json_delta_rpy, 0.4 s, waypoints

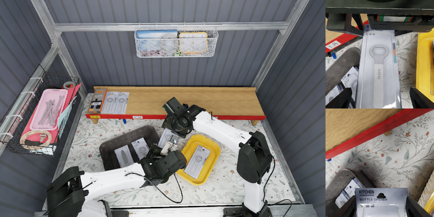R 363 3 144, 36 20 -91, -35 -88 -33, 67. L 250 43 148, 79 -9 -61, -34 -88 -31, 88. Camera -107 54 902, 62 -1 -78, -2 -100 -1

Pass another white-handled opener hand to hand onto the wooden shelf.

{"right": {"position": {"x": -0.3, "y": -0.3, "z": -0.7}, "rotation": {"roll": -0.1, "pitch": 0.0, "yaw": -0.1}, "grip": 0.58}, "left": {"position": {"x": 3.1, "y": 3.3, "z": -9.4}, "rotation": {"roll": 1.7, "pitch": 0.6, "yaw": -0.1}, "grip": 0.95}}
